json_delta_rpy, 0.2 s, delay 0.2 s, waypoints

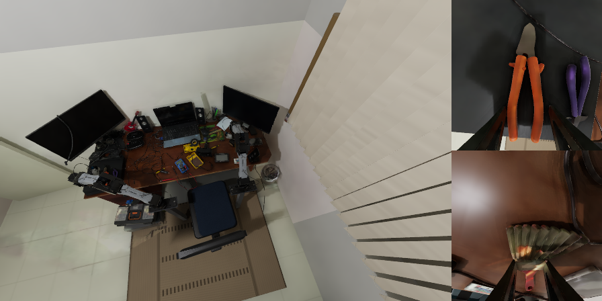R 394 -347 16, -8 -6 -100, 60 -80 0, 40. L 262 735 63, 39 3 -92, 13 -99 3, 65. Camera -348 -103 1239, 50 -10 -86, -21 -98 -1

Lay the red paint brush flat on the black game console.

{"right": {"position": {"x": 25.8, "y": 25.2, "z": 30.0}, "rotation": {"roll": 2.7, "pitch": -2.3, "yaw": 0.7}, "grip": 0.00}, "left": {"position": {"x": 3.5, "y": -31.4, "z": 70.0}, "rotation": {"roll": 6.0, "pitch": -2.3, "yaw": -0.5}, "grip": 0.72}}
